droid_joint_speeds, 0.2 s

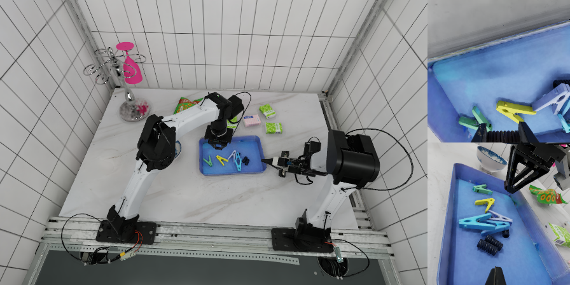R joints -11 107 32 7 -79 -95, 285 -193 52, 26 95 -18, 88 -15 46, 0. L joints -42 135 122 -76 0 -34, 341 -8 66, 1 -1 -100, -16 -99 1, 29. Camera -176 -15 833, 57 3 -82, 5 -100 -1

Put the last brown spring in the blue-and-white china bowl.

[0.00, 0.00, 0.00, 0.00, 0.00, 0.00, 1.00, 0.22, -0.55, -0.69, 0.19, -0.02, 0.37, 0.72]
